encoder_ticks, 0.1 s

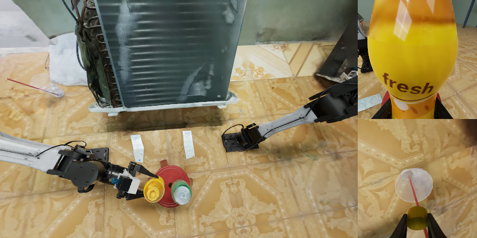R joints -75 106 107 -73 2 -60, 100 -790 206, 5 -30 -95, -29 -92 27, 28. L joints -113 57 24 23 0 -1, -138 66 220, -39 -91 -17, -92 39 2, 52. Camera -82 7 696, 32 -11 -94, -12 -99 7
1191,3259,3265,1215,2067,1368,28,762,2692,2318,2311,2047,2032,52

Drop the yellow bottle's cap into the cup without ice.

1192,3263,3269,1232,2054,1373,0,762,2692,2318,2311,2047,2032,11
